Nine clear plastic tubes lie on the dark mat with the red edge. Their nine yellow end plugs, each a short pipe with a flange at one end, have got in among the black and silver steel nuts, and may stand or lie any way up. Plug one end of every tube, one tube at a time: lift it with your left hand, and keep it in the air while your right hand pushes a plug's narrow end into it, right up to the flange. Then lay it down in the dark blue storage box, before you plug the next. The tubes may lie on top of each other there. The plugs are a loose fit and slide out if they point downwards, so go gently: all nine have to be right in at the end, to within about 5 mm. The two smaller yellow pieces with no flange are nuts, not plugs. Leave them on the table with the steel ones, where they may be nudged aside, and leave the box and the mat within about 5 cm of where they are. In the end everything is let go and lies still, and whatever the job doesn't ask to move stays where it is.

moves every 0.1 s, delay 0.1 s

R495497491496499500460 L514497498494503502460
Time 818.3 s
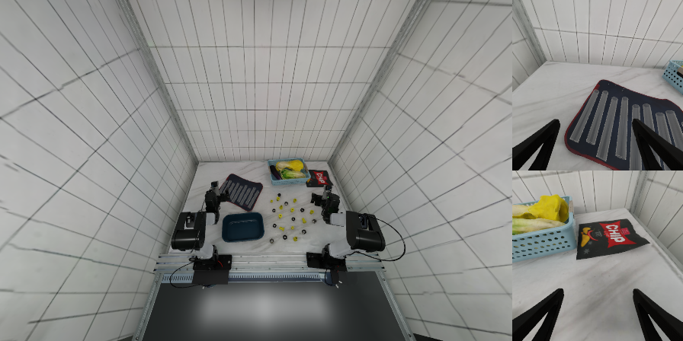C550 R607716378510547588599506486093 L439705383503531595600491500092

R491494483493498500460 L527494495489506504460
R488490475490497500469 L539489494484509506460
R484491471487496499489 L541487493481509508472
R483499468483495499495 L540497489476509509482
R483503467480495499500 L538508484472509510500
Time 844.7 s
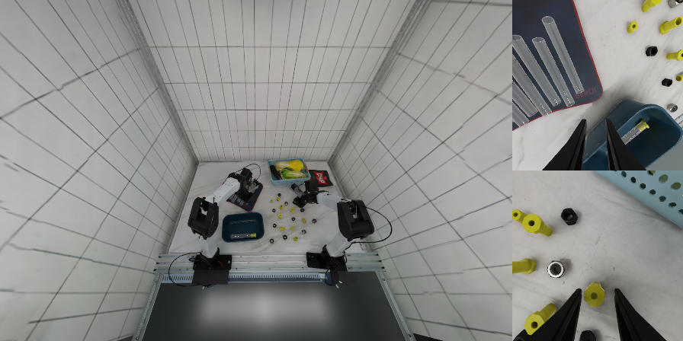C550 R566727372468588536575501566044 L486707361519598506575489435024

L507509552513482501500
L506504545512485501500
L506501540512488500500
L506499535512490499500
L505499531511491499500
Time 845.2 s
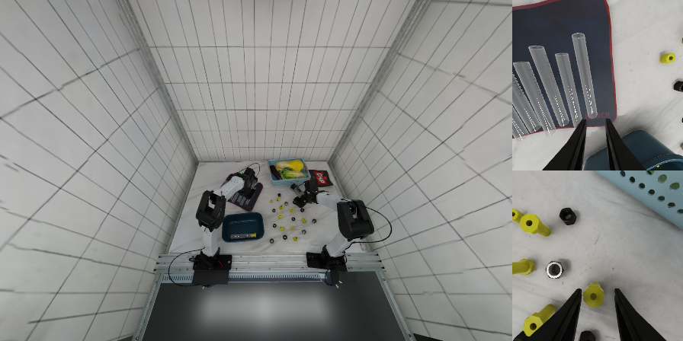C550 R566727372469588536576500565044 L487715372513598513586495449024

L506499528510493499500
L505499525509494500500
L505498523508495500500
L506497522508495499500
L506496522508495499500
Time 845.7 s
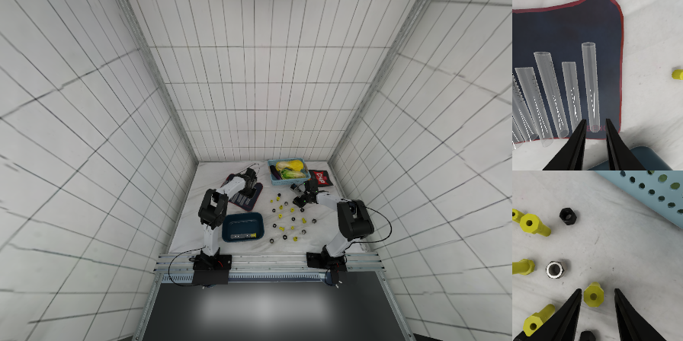C550 R566727372469588536576500565044 L487719376511598517590497456024

L506495522509496499500
L506493521508497499500
L506492519508498499500
L505491517507499499500
L505490517508499499500
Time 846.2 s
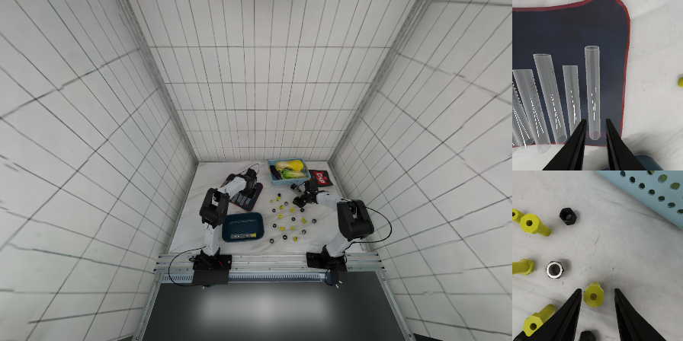C550 R566727372469588536576500565044 L488721377510598518591498459024

L505489517508499499500
L505489517507499499500
L504490514506500499500
L503493511505500499500
L501498505
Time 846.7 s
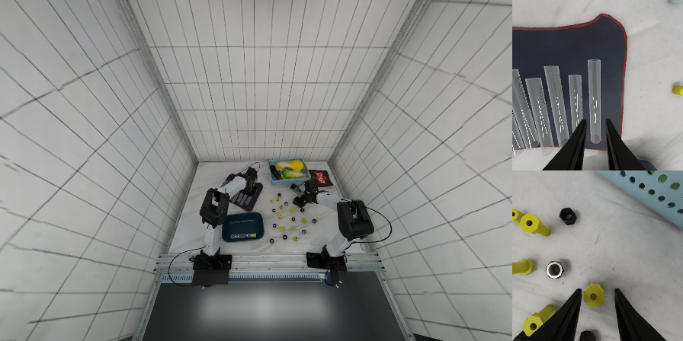C550 R566727372469588536576500565044 L489719381511597523591499459024

hold
hold
hold
hold
L499501498
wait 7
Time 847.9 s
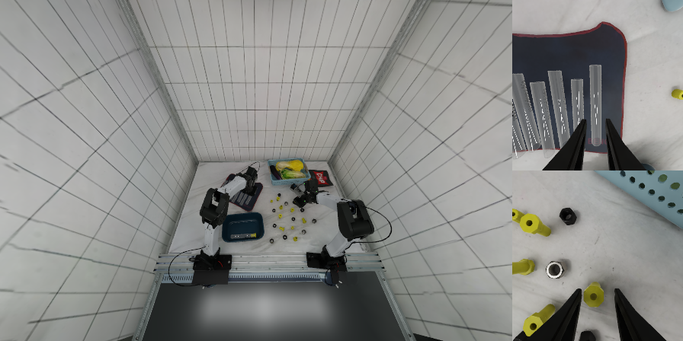C550 R566727372469588536576500565044 L489718382511596525591500459024

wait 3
L501507502499500500500
L502514504
L502515504
L502519505498500501500
L501520504
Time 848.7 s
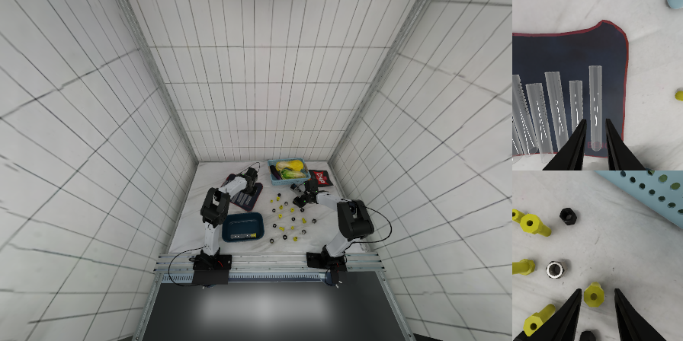C550 R566727372468588536576500565044 L489721382511596525591500459024

L501519504
L501516504
L501512504
L501513503498500501500
L501514502
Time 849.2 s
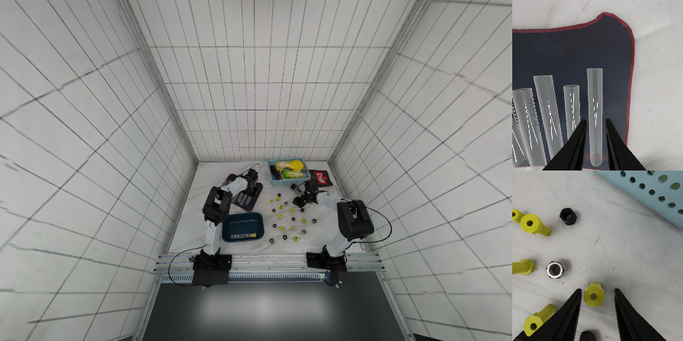C550 R566727372468588536576500565044 L490725383511596524591500459024

L501515503
L501511504
L502506505
L501503505
L501503504
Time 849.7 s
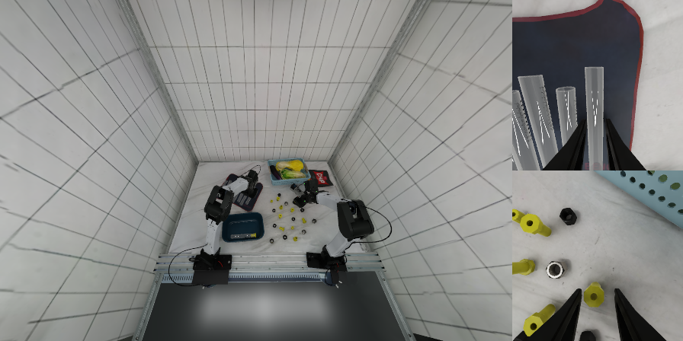C550 R566727372468588536576500565044 L489728383510597522591500459024

L501503503
L501503503
L501503503
L501501504
L501500503
hold
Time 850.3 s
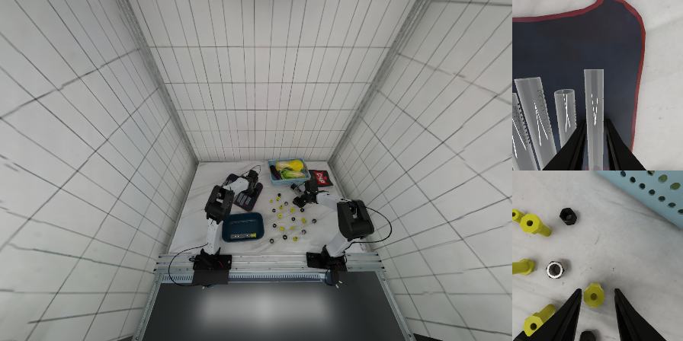C550 R566727372468588536576500565044 L490729384510597522591500459024

hold
hold
R500501500500500500464 L500500500500500500483
R500501500500500500464 L500501500500500500483
R500501500500501500482 L500500500500500500489
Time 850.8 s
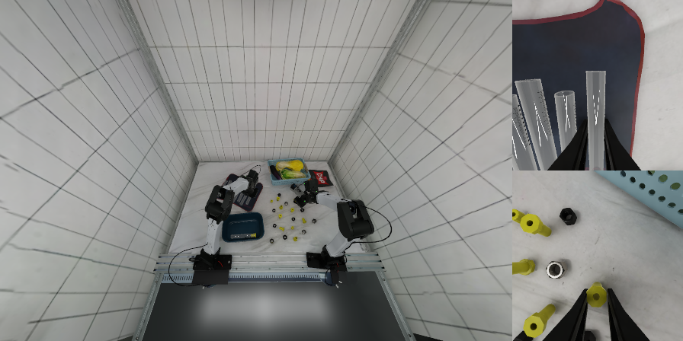C550 R566727372468588536576500565023 L490729384510597522591500459018

R500500500500500500488 L500500500500500500490
R497489499500500500488 L500490500500500500490
R493478499500500500488 L500480500
R485466497498502506490 L500468500
R479455498497504513490 L499459498
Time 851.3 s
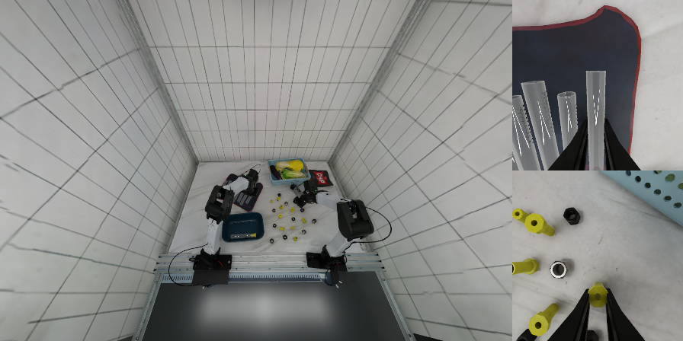C550 R565726371468588534575502566021 L490727385510597523591500459018

R474451497496507519490 L497460494501505498490
R469453495495507523490 L496461491503511495490
R464457491493507526490 L494463486505517492490
R462458491492507527490 L493464485507521489490
R460457493492508528490 L492469483508523487490
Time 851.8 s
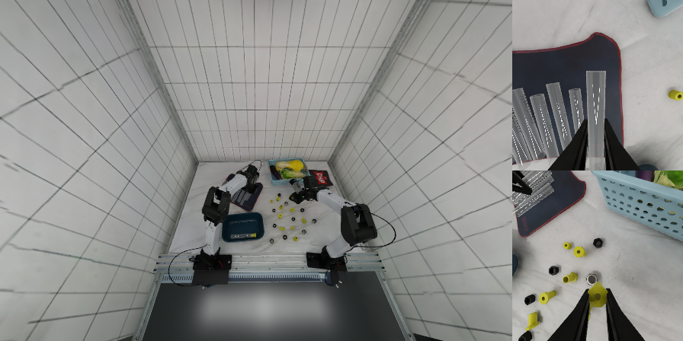C550 R554714370451581532576522560021 L490717384515596524587498450018

R459455495493508529490 L495472484509525486490
R458454497495508529490 L497474482510526485490
R458455498496508529490 L499475481511527484490
R457458497495508529490 L499476480511527484490
R458461496494508529490 L499477479512527483490
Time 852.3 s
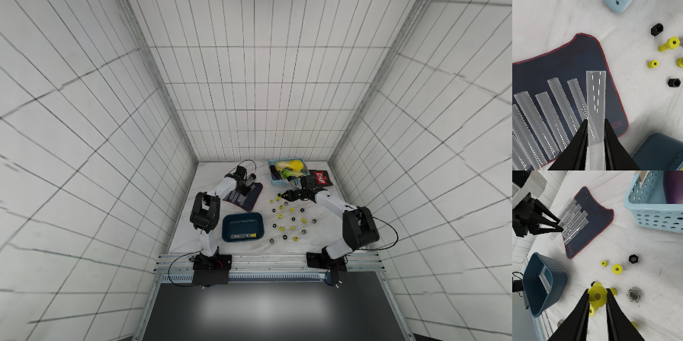C550 R539703367431566529570552550021 L485712378535591523570492429018

R458462497494508530490 L500479479512528483490
R458460498495509530490 L500480476512528483490
R457459499497509530490 L500481475512528483490
R457457501498509531490 L500481473512528483490
R457457503498510531490 L500482472512528482490
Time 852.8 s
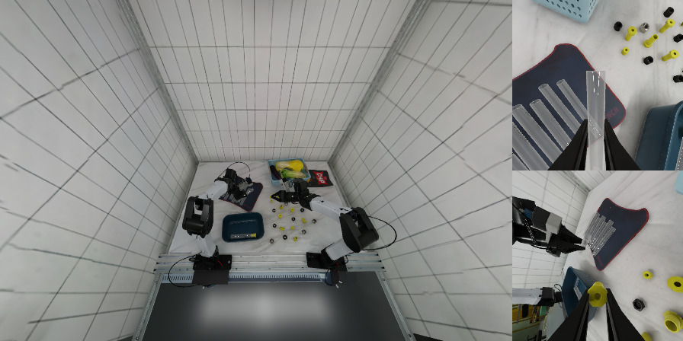C550 R521697363416546528553577535021 L481709372555582519544491411018

R460462505498510530490 L501483471511527483490
R472471509499510523490 L503485474508521486490
R478477510499510520490 L505485474507518488490
R482477510500510519490 L505487474505515489490
R482480508501509517490 L504488474503512490490
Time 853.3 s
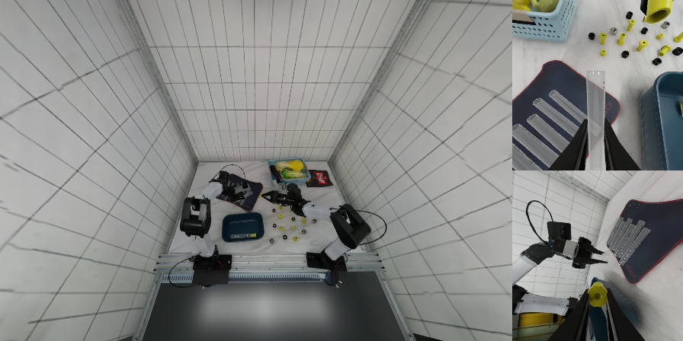C550 R507691361408524532533591526021 L480708367568572512519498402018

R485483506500508515490 L503488476502510490490
R491484507501507512490 L503487480501507491490
R494486508502507512490 L503487483500505493490
R496489508502507511490 L503487486500503494490
R496493506502506510490 L503488487499502494490
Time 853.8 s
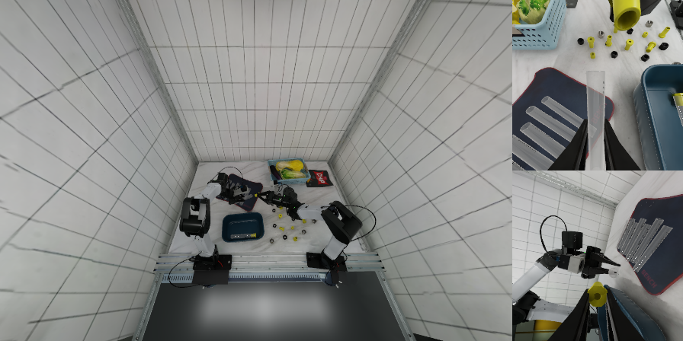C550 R500690361407513535522595522021 L480708363572569507510500400018

R496493505501506509490 L503488488499501494490
R496491505502506510490 L503488488498501494490
R497491505502506509490 L503490490499500495490
R499491505502505507490 L502493493499500497490
R502490506503505506490 L501497496
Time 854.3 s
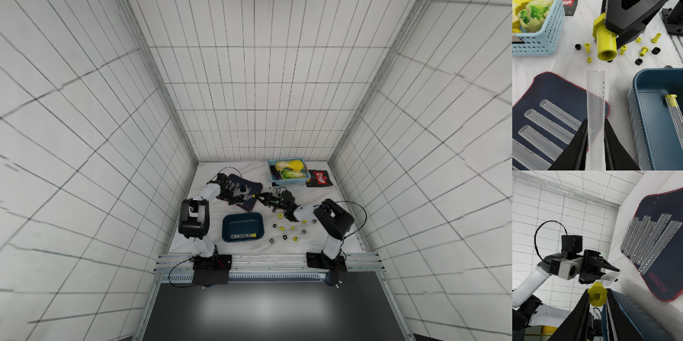C550 R497691361407507537515597519021 L480705361575566506508500400018

R503489506503504505490
R503491505503504504490
R503493505503504503490
R504493505503504502490
R503495504502503502490
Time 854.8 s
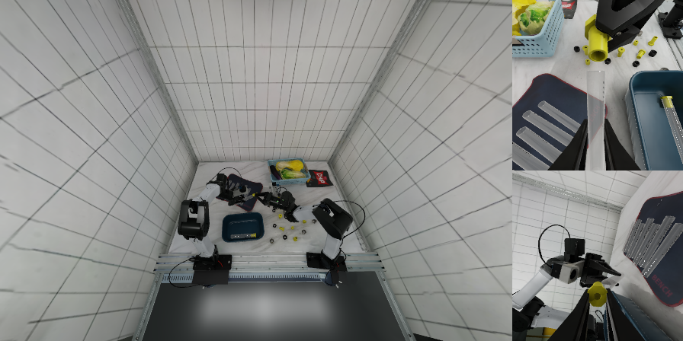C550 R497690361408504539513597520021 L481704360576565506508499400018

R502497502
R501498501
hold
hold
hold
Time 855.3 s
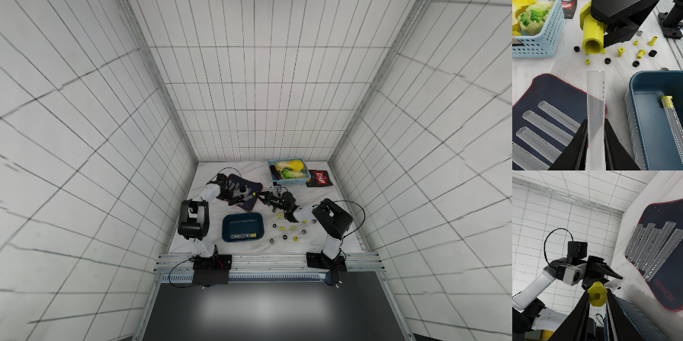C550 R498689362409502541512597522021 L481704360576565506508499400018

hold
R498502499
R496503498
R494504497500499499490
R493504497
R495501499
R497500501
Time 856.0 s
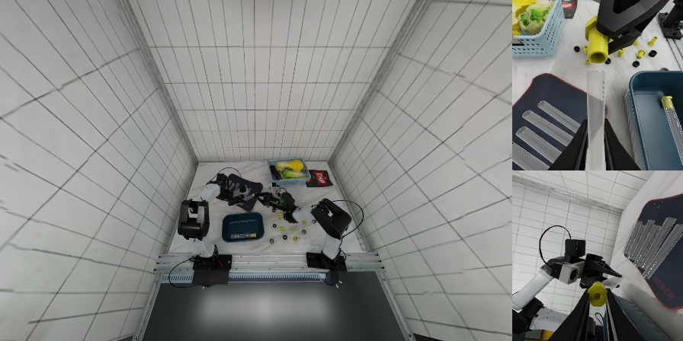C550 R496690361409503540512597521021 L481704360576565506509499400018

R498498501
R498497501
R498497501
R498497501
R498497501
R498496501
R499496501
R499496502
R499497501
R500498501
hold
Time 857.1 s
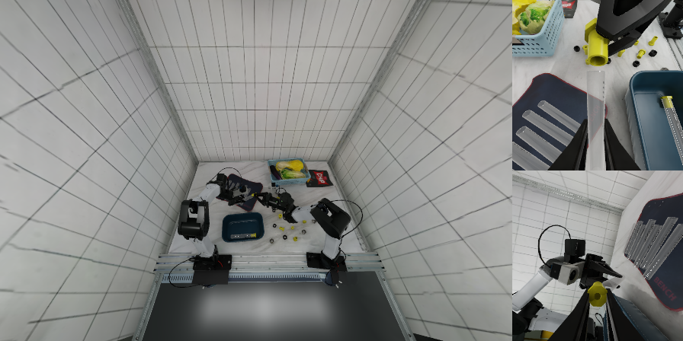C550 R496690361409503540512597521021 L481704360576565506509499400018

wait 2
R501501500500499502490
R502503500500499505490
R504505500499500507490
R505505500498500509490
R505502498498500507490
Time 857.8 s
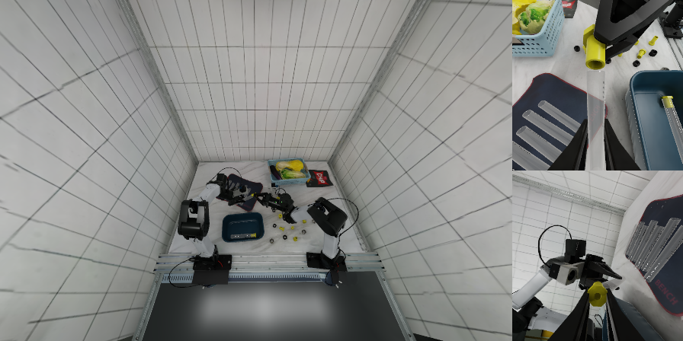C550 R495691362409499540509597523021 L481704360576565506509499400018

R505501497498500505490
R505500497498500503490
R505502498497500502490
R505506498496500500490
R505507498496500500490
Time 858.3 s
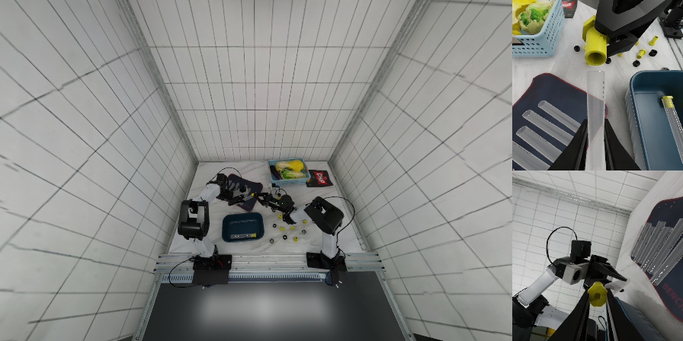C550 R495690362409493540503597524021 L481704360576565506509499400018

R503507498496500499490
R502503499
hold
hold
hold
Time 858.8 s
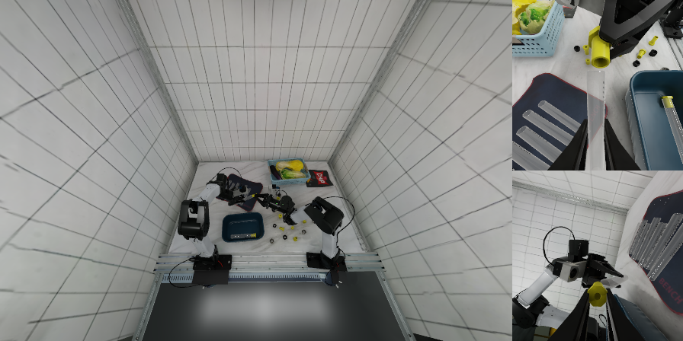C550 R496692361409495540503598521021 L481704360576565506509499400018

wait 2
L502498499502502498490
R501500501 L504496499503504496490
L504496499503503496490
L504496499502503496490
R499501500 L504496498501502496490
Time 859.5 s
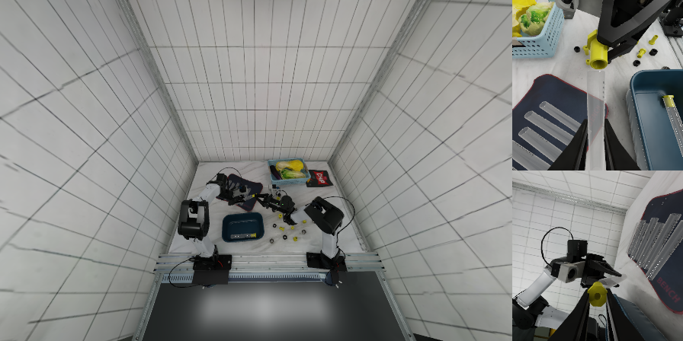C550 R496692361409496541504598520021 L481704360576565506508501400018

R499504500500500499490 L504496498501502496490
R499507501 L504497498501502497490
R499510501499500498490 L503497498501502497490
R496511497500499496490 L502498498
R493511494502499493490 L501499499499500499490
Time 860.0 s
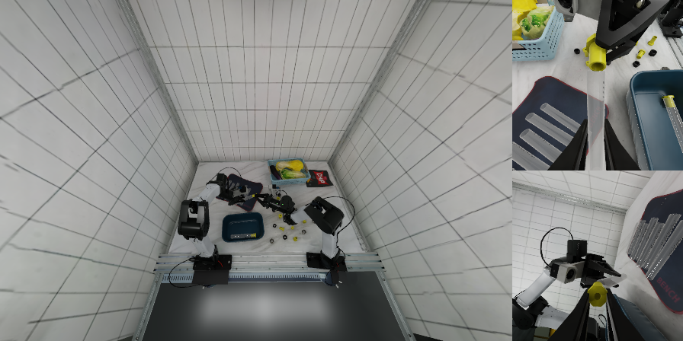C550 R496692361409496541504598520021 L481704360577564506506502400018

R491509495506499490490
R491506498508499487490
R490506497509498483490
R490507497510497481490
R490507496511497480490
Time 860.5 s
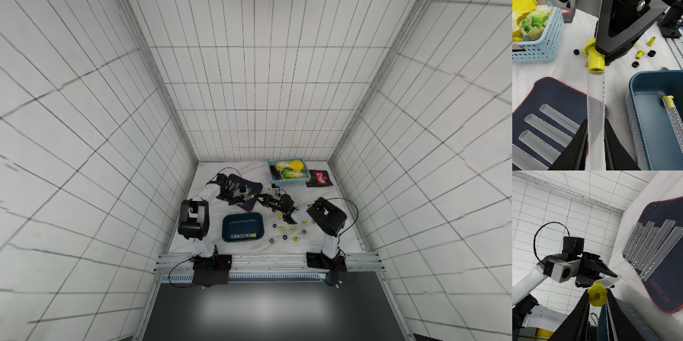C550 R496693361409502540514595527021 L481704360577564506506501400018

R491507496511497479490
R491507496511496478490
R490507495511496478490
R489506495512495478490
R489505494512495479490
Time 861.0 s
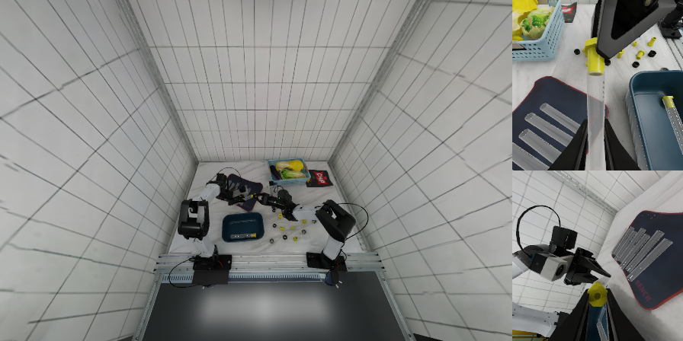C550 R495692361410517540534585540021 L481704360577564506507501400018

R489504495511495480490
R488503495510494482490
R490505497507495485490
R492507498505496488490
R495506499503497492490
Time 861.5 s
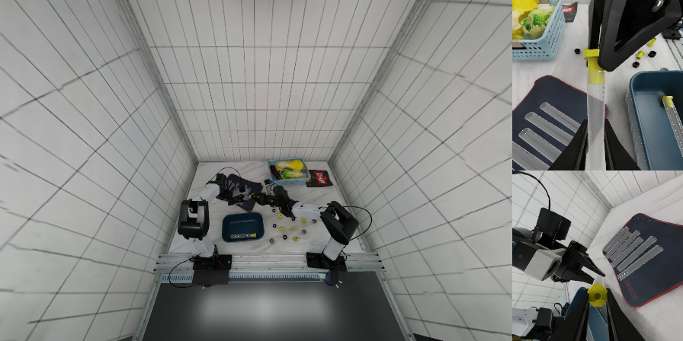C550 R492693361413530538547572550021 L481704360577563506507500400018

R495505499502498494490
R496504499501498496490
R496504498501499497490
R496504498
R496504498
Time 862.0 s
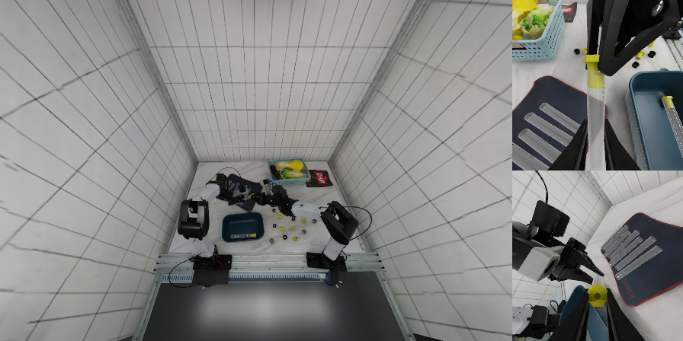C550 R492693361413533538549569553021 L481704360577563506507500400018

R496504499
R496503499
R497503499
R498502499
R498502500
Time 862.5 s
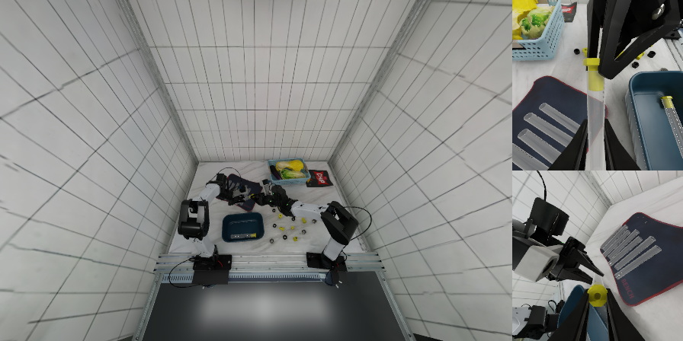C550 R492694361414534538550568553021 L481704360577564506507500400018

R498502500
R498502500
hold
hold
hold
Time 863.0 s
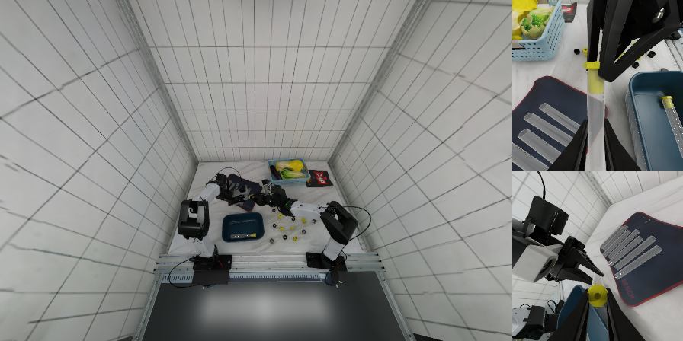C550 R491694361414535538551568553021 L481704360577564506507500400018

hold
R501501500500500500534
R501500500500500500534
R506498498500500500523
R510494496
R520490492 L499493497
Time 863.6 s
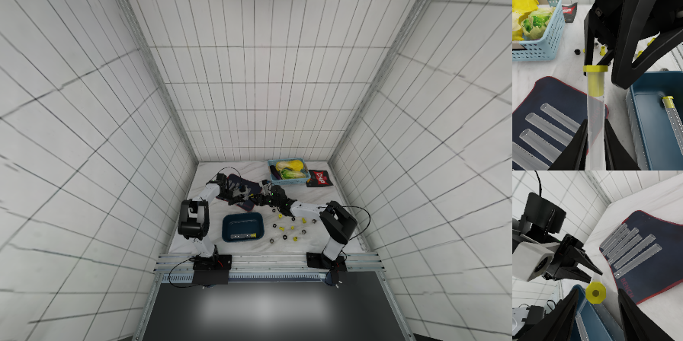C550 R491695361414536537551568553053 L481703360577563506507501400018

R529485488 L498485496
R536478485501501498484 L497474487499500504490
R540474487500502494484 L496465478499500508490
R530481490500502494490 L495473478498500508490
R533493487498502490500 L495485468496499511490
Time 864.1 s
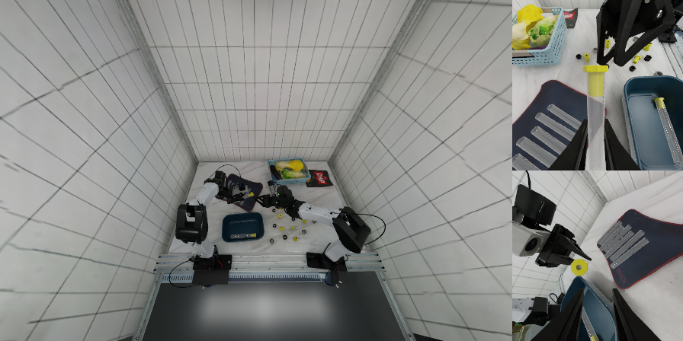C550 R501691357416539538554566551038 L481694358576564508507504400018

R539504485496503487500 L496498459493498514490
R541506485496504487500 L496504457492498515490
R545504484496504486500 L495512454492497516490
R546506483496504485500 L494521454492496517490
R543509483496504485500 L494526457492496517490
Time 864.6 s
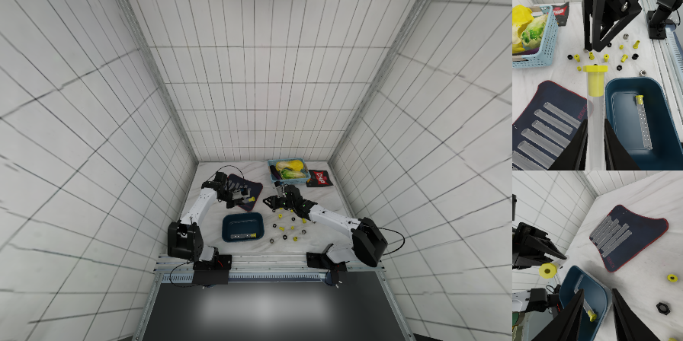C550 R513689352423551538564560548037 L482688345568573508506505400018

R544511482496505485500 L494530460493495517490
R546514481495505484500 L494534464494495518490
R544514482495505485500 L493535469495494517490
R546514482495505485500 L494538475497494517490
R547515481495504484500 L494541480498494517490
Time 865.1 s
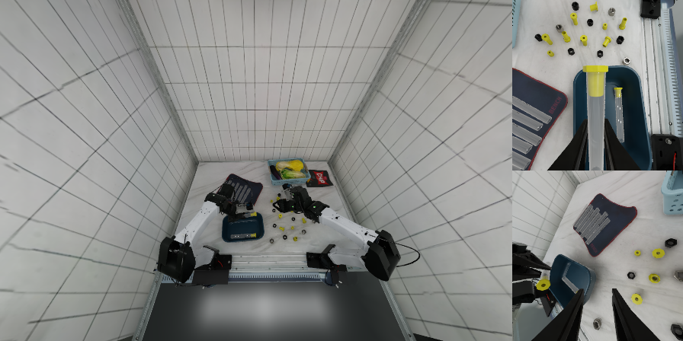C550 R527691347435565539576550542037 L483697329556583502505499400018

R543515482496504485500 L494539483499494516490
R544516481496504485500 L494543488499494516490
R545518480495504484500 L494545492501493516490
R543517481495504485500 L494543495501494515490
R544518481495504485500 L494541499501494515490
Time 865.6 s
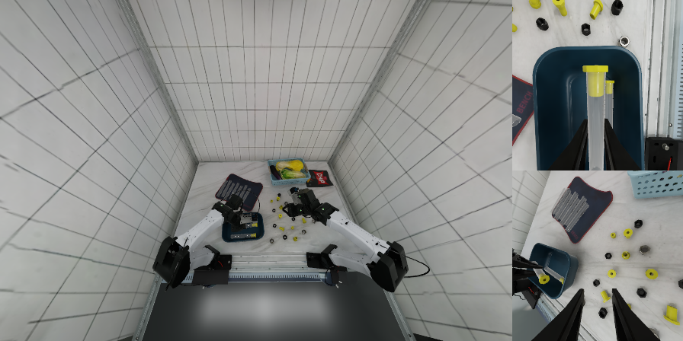C550 R542695341449577539585538536037 L484711320541591500506497400018

R546520480495504484500 L494539504501494514490
R542519482496504486500 L494535505502495513490
R542520482496504485500 L493529504502495510490
R543523482496504484500 L494523504503496507490
R539521484496504486500 L493519504502497505490
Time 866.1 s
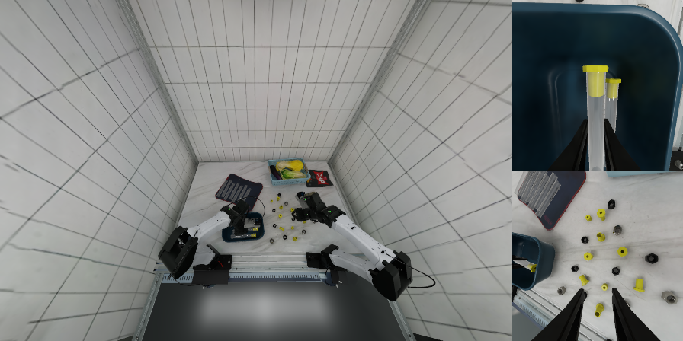C550 R556701336465586537592524530037 L484721319531595500509497400018

R538524485496504485500 L493518502501498505490
R535524487496504486500 L493517501501498505490
R533524488497504487500 L493516500501498505490
R527518491498503490500 L492515499500498505490
R520515494499502492500 L492514499500498505490
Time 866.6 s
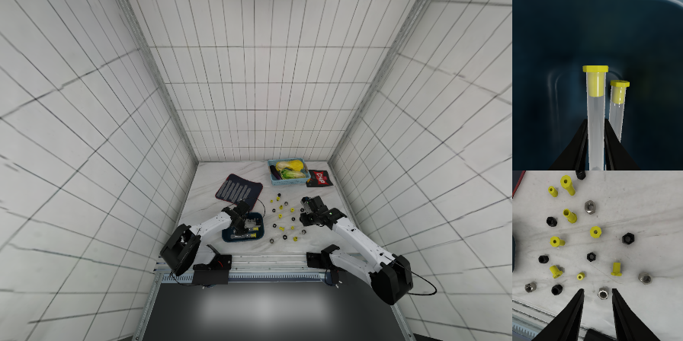C550 R568710332482593533596510525037 L485724320531595502511498401018

R515514497500502494500 L492513498500499505490
R513515498500502494500 L491513498500499505490
R512514500500502495500 L491513497500499505490
R510512501500502496500 L491513497500499505490
R509510502501502497500 L491513497500499505490
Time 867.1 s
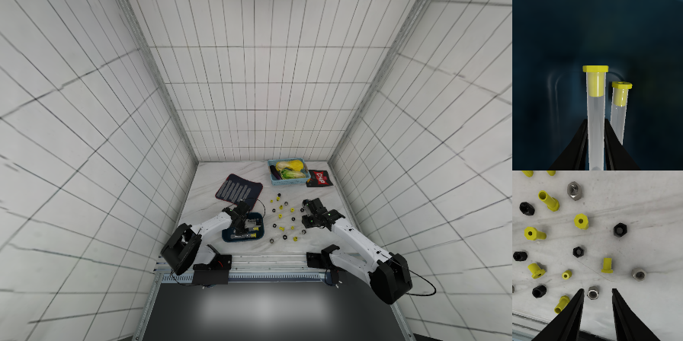C550 R572715331489594531597503524037 L485725321531595502511499401018

R509510501501502497500 L491512497500499505490
R509510501501502497500 L491512497499499505490
R508509500500502497500 L491512497499499506490
R507506500500502498500 L491512497499499505490
R506504499 L492510498500499505490
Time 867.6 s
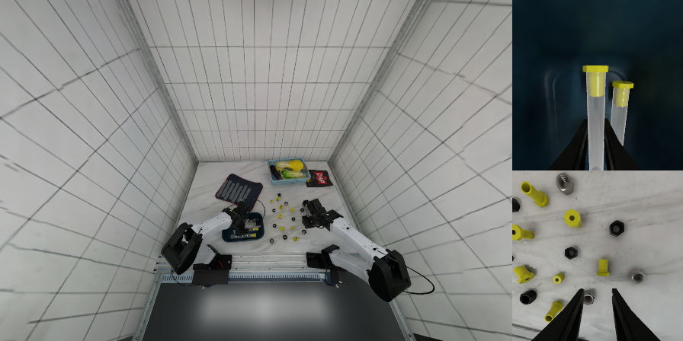C550 R574718332492595531597501524037 L485726320530595502511499401018

R506503499 L495505499500499503490
R505502498 L498502501
R505502498
R505502497
R504502498
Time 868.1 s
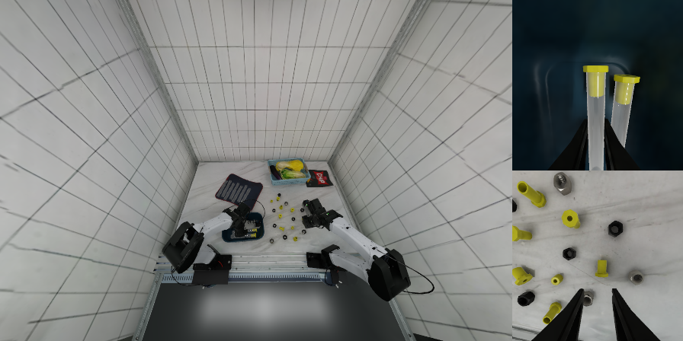C550 R574719332493595531597500523037 L483728320527596502512499401018

R503500499
hold
hold
hold
hold
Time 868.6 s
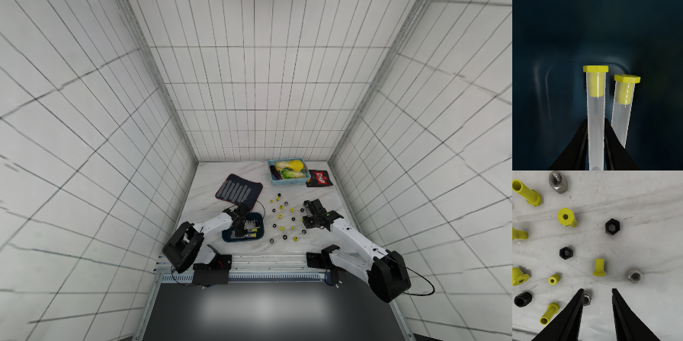C550 R575719332493595531598500522037 L483728320527596502512499401018

hold
R500504500 L500499500500500500514
R500507501 L500499500500500500506
R500509502 L499487499
R499509503 L498476499
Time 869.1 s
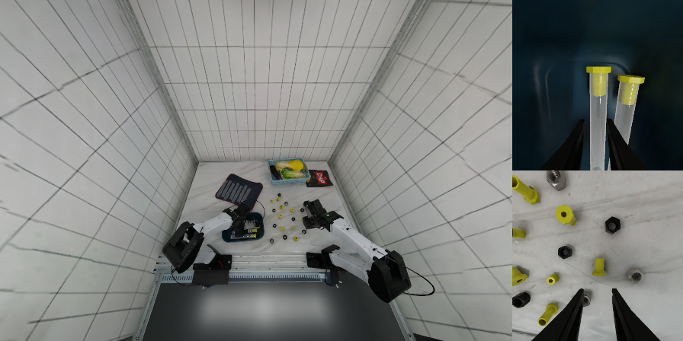C550 R575720332493595531598499522037 L483728320527596502512499401025

R499509504 L497461500
R498509504501501500500 L497451502
R498507505 L495456499
R498506505 L491458498499496501500
R499506505 L488459498497491502500
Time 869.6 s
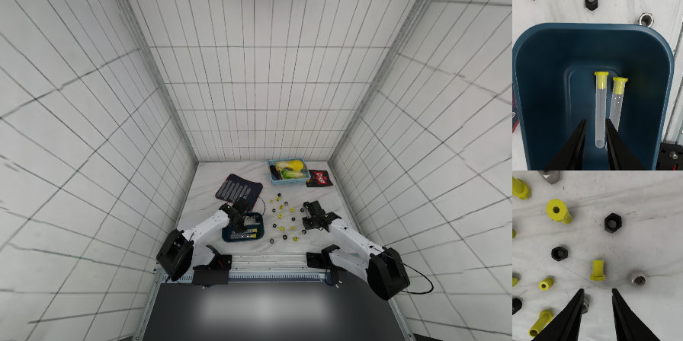C550 R576723332494595531598499522037 L483714321528596504512501401024

R499507504 L489460501498489501500
R499508503 L490461511499485501500
R499508503 L488465519499483502500
R499507504 L489469523499483502500
R498506504 L490479530498482502500
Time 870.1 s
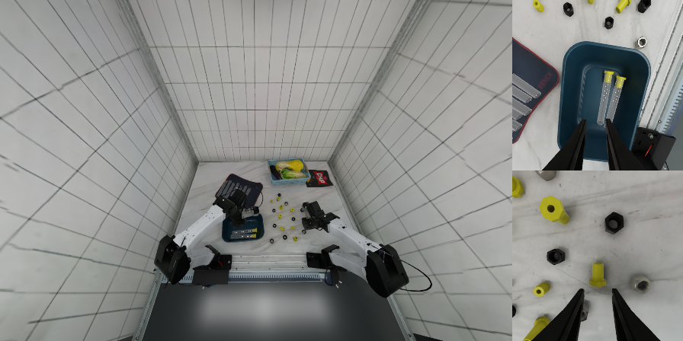C550 R576726333494595532598499522037 L481699326528596508527500404024

R498506505 L491487535498482502500
R498507504 L492492535499483502500
R498509504 L494495539500483501500
R498510505 L496498542501482500500
R498510506 L496500543502482500500
